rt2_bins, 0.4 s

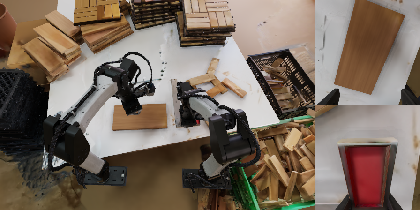R 255 -147 46, -1 1 -100, -100 -8 0, 42. L 280 93 170, 7 -19 -98, -92 -39 1, 80. Camera -92 -32 871, 47 3 -88, 3 -100 -2

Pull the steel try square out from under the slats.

0 128 128 106 128 128 128 255 128 128 128 128 128 128 38
